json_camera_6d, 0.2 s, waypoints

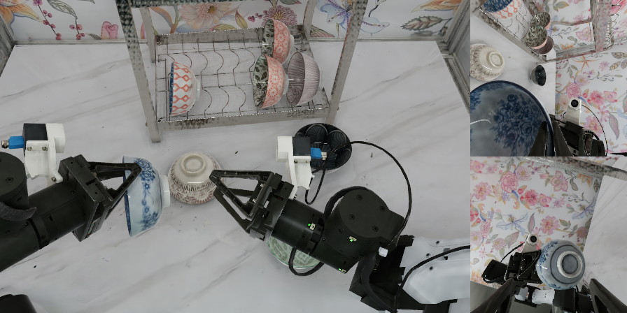R -19 40 555, -89 -43 16, 1 34 94, 78. L -136 21 537, 62 -38 69, 43 -57 -70, 7. Camera 708, 0 -58 -81
{"right": {"position": [-0.019, 0.040, 0.555], "rotation": [0.461, -0.835, 0.300, 0.008, 0.342, 0.940], "gripper": 0.078}, "left": {"position": [-0.136, 0.021, 0.537], "rotation": [-0.660, -0.727, 0.189, 0.426, -0.570, -0.703], "gripper": 0.007}}

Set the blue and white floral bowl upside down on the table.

{"right": {"position": [-0.030, 0.040, 0.546], "rotation": [0.432, -0.849, 0.304, -0.030, 0.324, 0.946], "gripper": 0.078}, "left": {"position": [-0.132, 0.002, 0.505], "rotation": [-0.678, -0.701, 0.219, 0.291, -0.530, -0.796], "gripper": 0.000}}
